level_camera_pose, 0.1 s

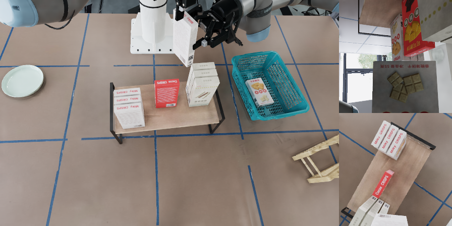R 11 299 412, 0 100 -4, -61 3 80, 88. L 69 394 421, -82 21 -53, 53 -6 -85, 76. Camera 798, 5 91 42, 100 -5 0
R503575353500600496439503580088 L517599355418521447553494415076

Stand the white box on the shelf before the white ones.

R517573358500600499445501583088 L512599354417517446555500416076
